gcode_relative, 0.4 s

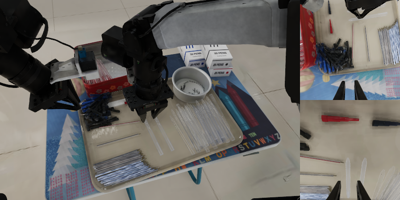R 240 16 46, -7 -2 -100, 33 -94 0, 28. L 237 184 110, 10 -46 -88, -98 -19 -1, 16. Camera -73 44 497, 63 -6 -78, -6 -100 3

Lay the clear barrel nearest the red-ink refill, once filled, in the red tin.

T1 G91 G1 X0.2 Y0.1 Z0.5 A-0.1 B-0.2 C0.0 S26.6
T2 G91 G1 X0.3 Y0.3 Z-0.2 A0.3 B0.0 C0.0 S15.7
